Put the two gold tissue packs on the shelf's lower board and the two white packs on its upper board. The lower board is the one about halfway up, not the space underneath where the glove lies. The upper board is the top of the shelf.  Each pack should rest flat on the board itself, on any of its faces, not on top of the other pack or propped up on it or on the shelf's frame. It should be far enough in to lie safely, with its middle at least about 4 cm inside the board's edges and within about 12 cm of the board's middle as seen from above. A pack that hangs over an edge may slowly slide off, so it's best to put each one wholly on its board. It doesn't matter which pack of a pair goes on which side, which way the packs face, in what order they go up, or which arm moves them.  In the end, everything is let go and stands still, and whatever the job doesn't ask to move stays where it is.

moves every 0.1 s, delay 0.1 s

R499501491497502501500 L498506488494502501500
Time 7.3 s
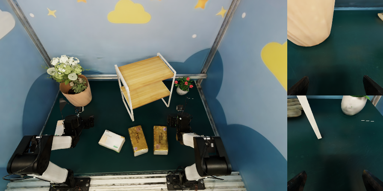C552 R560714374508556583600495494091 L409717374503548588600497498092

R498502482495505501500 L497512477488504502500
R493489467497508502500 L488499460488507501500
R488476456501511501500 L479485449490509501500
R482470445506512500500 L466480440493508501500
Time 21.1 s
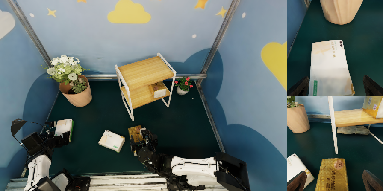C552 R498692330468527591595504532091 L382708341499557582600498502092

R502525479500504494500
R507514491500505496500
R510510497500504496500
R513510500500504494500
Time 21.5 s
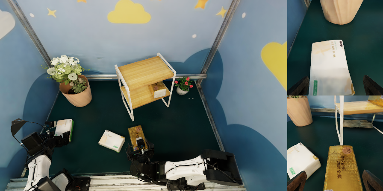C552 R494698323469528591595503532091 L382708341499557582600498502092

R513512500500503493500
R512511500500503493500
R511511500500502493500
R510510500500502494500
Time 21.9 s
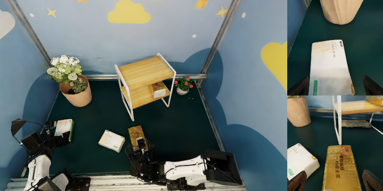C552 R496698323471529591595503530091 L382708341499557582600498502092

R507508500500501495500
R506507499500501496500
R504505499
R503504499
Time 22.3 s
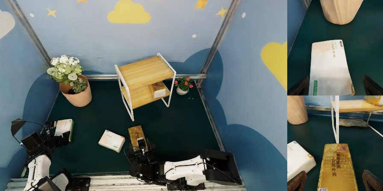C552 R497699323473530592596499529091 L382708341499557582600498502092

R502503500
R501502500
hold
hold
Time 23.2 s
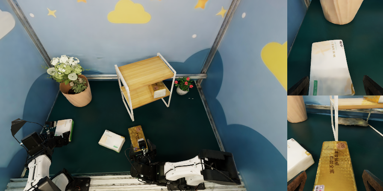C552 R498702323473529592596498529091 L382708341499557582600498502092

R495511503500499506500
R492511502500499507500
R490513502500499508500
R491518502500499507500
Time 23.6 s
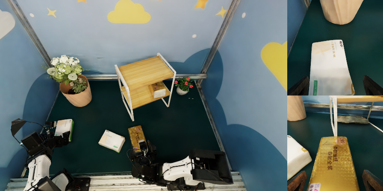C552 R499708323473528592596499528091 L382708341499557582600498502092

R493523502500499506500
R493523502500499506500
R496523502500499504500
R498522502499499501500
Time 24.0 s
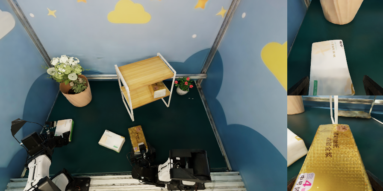C552 R499718323474529592596497529091 L382708341499557582600498502092

R497511502
R496502502
R495498501500499503464
R496499501500499502464
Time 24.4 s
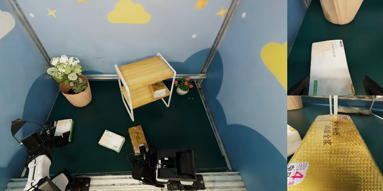C552 R499723323474530592596497528085 L382708341499557582600498502092

R496500501500499501477
R496499501499499501481
R501498500499499496481
R506498499498499490481
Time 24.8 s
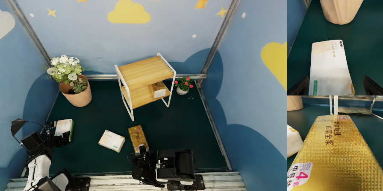C552 R499723323474529592596497528075 L382708341499557582600498502092

R504484500498497489490
R502472501498494489490
R504460506497492492490
R508456510496490492490
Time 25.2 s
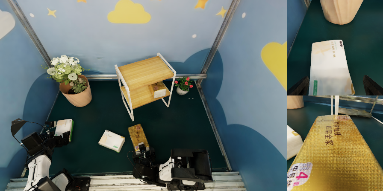C552 R500714324472532590594493532075 L382708341499557582600498502092

R514454515495488492490
R517456516494485491490
R519448519495484494490
R518437521497483498490
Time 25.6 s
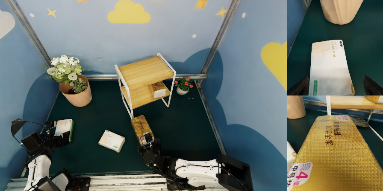C552 R507699331468534588593495536075 L382708341499557582600498502092

R518434522500487501490
R517436520502490503490
R510452512502492502490
R505463507502493502490
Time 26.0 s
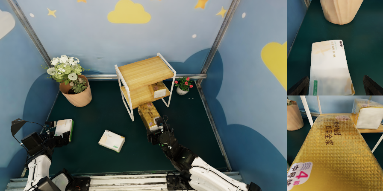C552 R518680342466533588593498537075 L382708341499557582600498502092

R498473501503493503490
R494477499504494504490
R493477498505495504490
R494476499505496505490
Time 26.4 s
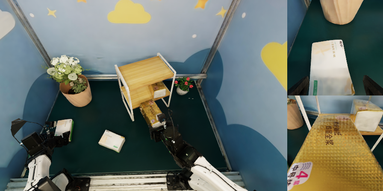C552 R520678343464536586592497540075 L382708341499557582600498502092

R494475499506497505490
R495474500506497506490
R495475500506498505490
R496481500505498504490
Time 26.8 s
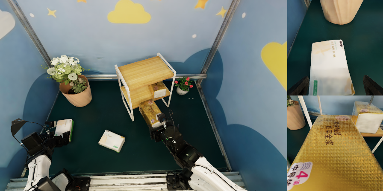C552 R519676343462534586591498541075 L382708341499557582600498502092

R497489501503499503490
R499496501
R499498501
hold
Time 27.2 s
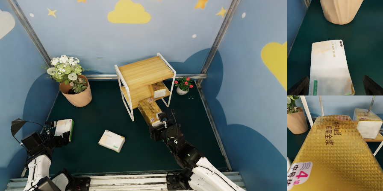C552 R518672343460531586590499543075 L382708341499557582600498502092

hold
hold
hold
R501502500
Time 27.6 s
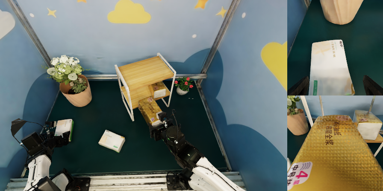C552 R518671343459530586590499543075 L382708341499557582600498502092

R500502500
R500502500
R500502500
R500502500
R500502500
R500502500
R500502500
R500502500
hold
R493494509502499502490
R486487518505497504490
R480488535505498504490
R476490547504498502490
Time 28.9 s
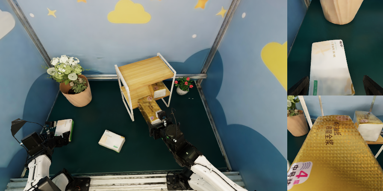C552 R516672346459529586590500543074 L382708341499557582600498502092

R474489554504499502490
R473488556505498502490
R473482556507498504490
R473483556507498504490
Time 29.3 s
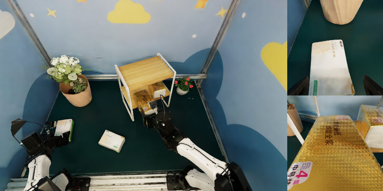C552 R509677363461535585591499541074 L382708341499557582600498502092

R476487549506498503490
R479492542505498502490
R483496534504498502490
R485499530504499502490
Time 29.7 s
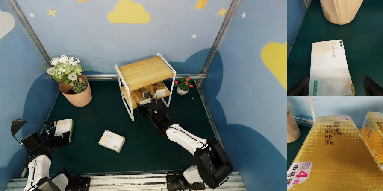C552 R502678379461533586591500542074 L382708341499557582600498502092

R488501524503499501490
R490501519503499501490
R493502513
R496506510501499500490
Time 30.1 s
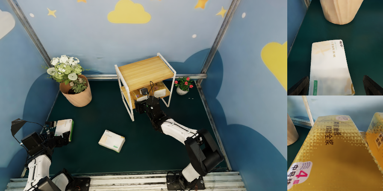C552 R498681386460531587591500542074 L382708341499557582600498502092

R497505507
R498504506
R498504504499499499514
R499504503
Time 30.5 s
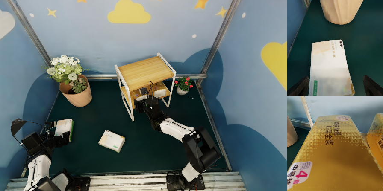C552 R498681387460529587591500541075 L382708341499557582600498502092

R500505502499499499516
R501508500498499498505
R501511499497499498500
R500513498496499497500
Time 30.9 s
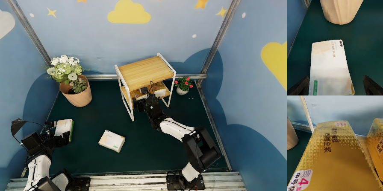C552 R498679388460526588591500541091 L382708341499557582600498502092

R503513493495499497500
R506513489494500496500
R509512480494500496500
R513511472493500496500
R517507464493499495500
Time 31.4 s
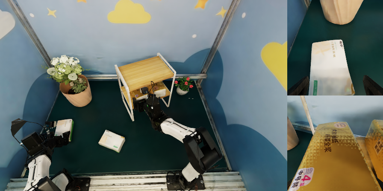C552 R499678386460526588591500541091 L382708341499557582600498502092

R519504460493500495500
R505504451495495497500
R492506443497490498500
R470526439496483497500
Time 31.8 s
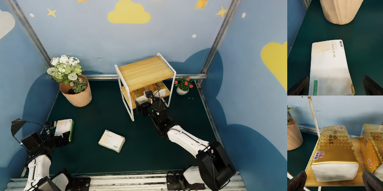C552 R502671375457523587590501544091 L382708341499557582600498502092

R456542439496479496500
R446555441495476495500
R443557444496475495500
R441556446497474495500
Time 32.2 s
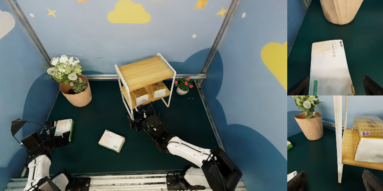C552 R488680355439524576578501563091 L382708341499557582600498502092

R441554446498474496500
R447554447497475495500
R453554450496477494500
R468544462497483494500
